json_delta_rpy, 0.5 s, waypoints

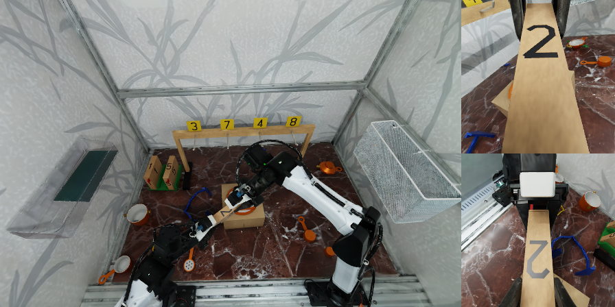R 235 52 258, -26 68 -69, 79 56 24, 28. L 208 123 185, 62 -74 -26, -79 -56 -25, 28. Camera -54 50 869, 65 1 -76, -2 -100 -3

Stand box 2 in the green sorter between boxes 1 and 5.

{"right": {"position": {"x": 0.6, "y": -1.8, "z": 1.8}, "rotation": {"roll": -0.3, "pitch": -0.2, "yaw": -0.1}, "grip": 0.43}, "left": {"position": {"x": -1.0, "y": 0.1, "z": -2.3}, "rotation": {"roll": -0.5, "pitch": -0.4, "yaw": -0.6}, "grip": 0.00}}
